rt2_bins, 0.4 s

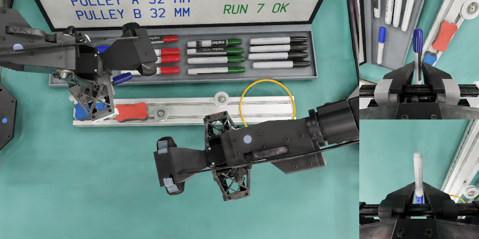R -91 -82 81, 0 -4 -100, 98 22 -1, 13. L 50 165 115, 11 6 -99, -92 -37 -13, 13. Camera -130 1 681, 20 0 -98, 0 -100 -1

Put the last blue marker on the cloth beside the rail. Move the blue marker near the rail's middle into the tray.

0 137 155 113 124 128 105 255 160 149 126 131 123 103 255
